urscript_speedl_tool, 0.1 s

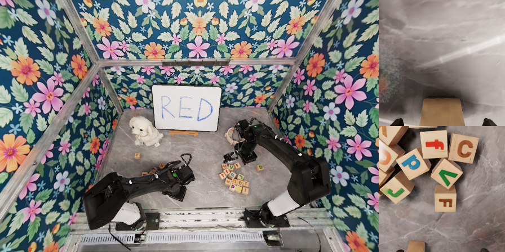R 275 753 369, 0 100 -1, -34 1 94, 57. L -76 850 214, 0 100 -1, 94 0 -35, 63. Camera 875, 0 79 62, 100 0 0

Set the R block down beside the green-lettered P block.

speedl(in_tool([-0.005, 0.001, 0.024, -0.02, -0.02, 0.00]), a=5) # right
rq_move(103) # right
speedl(in_tool([0.000, 0.000, 0.000, 0.00, 0.00, 0.00]), a=5) # left
rq_move(90) # left
